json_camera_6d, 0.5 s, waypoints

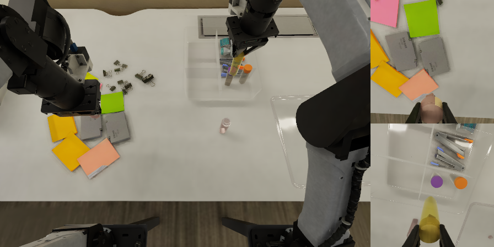R 143 -186 479, -3 29 96, 97 -21 9, 24. L -219 -30 432, -1 26 97, 100 -5 2, 25. Camera 541, -1 -41 -91
{"right": {"position": [0.143, -0.186, 0.479], "rotation": [-0.223, -0.936, 0.273, 0.974, -0.206, 0.090], "gripper": 0.024}, "left": {"position": [-0.219, -0.030, 0.432], "rotation": [-0.057, -0.964, 0.260, 0.998, -0.053, 0.024], "gripper": 0.025}}

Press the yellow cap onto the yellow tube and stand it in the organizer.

{"right": {"position": [0.142, -0.185, 0.510], "rotation": [-0.220, -0.947, 0.234, 0.975, -0.205, 0.087], "gripper": 0.000}, "left": {"position": [-0.219, -0.030, 0.433], "rotation": [-0.057, -0.964, 0.261, 0.998, -0.052, 0.024], "gripper": 0.000}}
